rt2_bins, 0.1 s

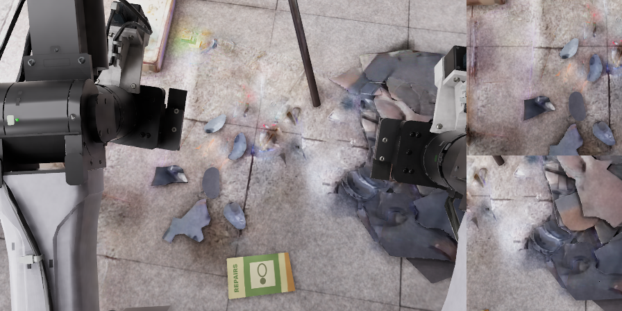R 277 -178 312, 45 -1 -89, -1 -100 1, 90. L 278 173 318, 49 -2 -87, -1 -100 2, 92. Camera 51 19 809, 35 5 -94, 15 -99 0

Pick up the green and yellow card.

0 129 133 122 137 132 132 35 121 121 116 131 132 113 0
